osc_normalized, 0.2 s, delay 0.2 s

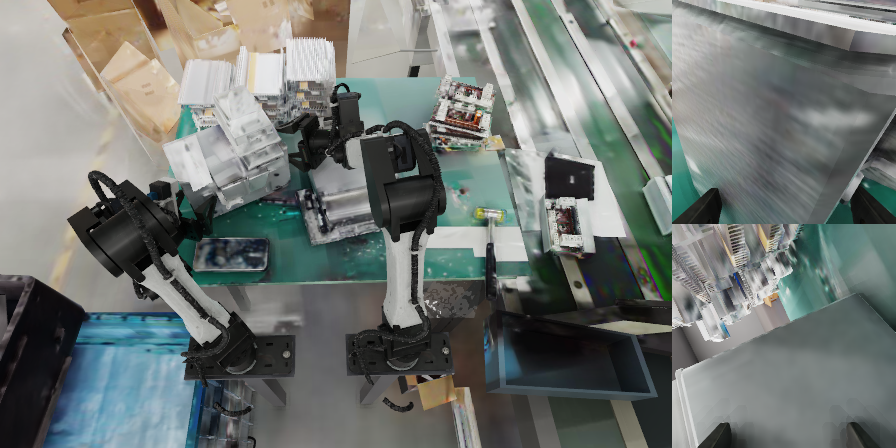R 453 81 115, 33 87 -38, -42 -22 -88, 67. L 327 269 80, 93 -34 -15, -32 -94 14, 77. Camera -166 -7 833, 49 -3 -87, -3 -100 2

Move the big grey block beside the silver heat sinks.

[0.084, -0.097, 0.025, -0.020, -0.035, -0.069, -0.42, -0.051, 0.077, -0.016, 0.003, 0.023, 0.074, -0.61]
